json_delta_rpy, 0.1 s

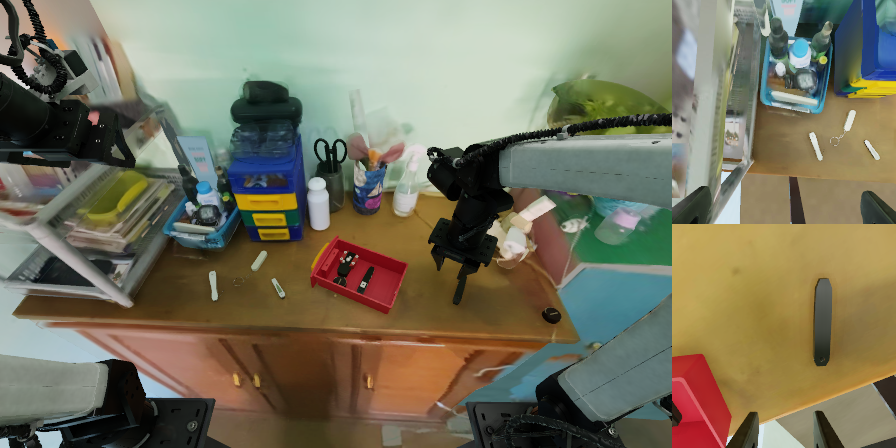R 250 -214 85, -4 0 -100, -53 -85 2, 34. L 273 354 320, 47 0 -88, -1 -100 0, 94. Camera -79 -4 555, 69 2 -72, 1 -100 -1

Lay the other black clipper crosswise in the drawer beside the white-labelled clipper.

{"right": {"position": {"x": -0.8, "y": -6.0, "z": -10.4}, "rotation": {"roll": -0.2, "pitch": 0.2, "yaw": -0.1}, "grip": 0.35}}
